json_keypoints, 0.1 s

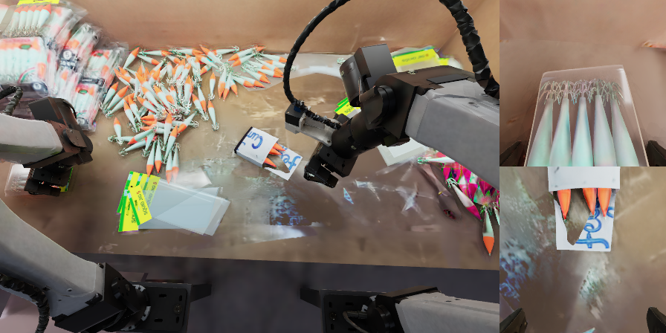R 286 -124 94, 14 26 -95, 87 -49 -1, 93. L 266 522 18, -12 82 -56, 99 13 -2, 93. Camera 56 -1 549, 42 4 -91, 4 -100 -2
{"right": {"points": [269.7, -155.9, 208.9, 237.3, -96.9, 94.7, 335.6, -152.1, 93.9]}, "left": {"points": [280.2, 423.5, 84.7, 321.9, 529.5, 16.9, 210.2, 514.9, 19.0]}}

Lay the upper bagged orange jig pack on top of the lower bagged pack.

{"right": {"points": [269.6, -155.9, 209.0, 236.9, -96.7, 94.8, 335.7, -152.1, 94.0]}, "left": {"points": [277.9, 424.3, 82.0, 321.6, 528.9, 13.1, 209.2, 515.7, 14.8]}}
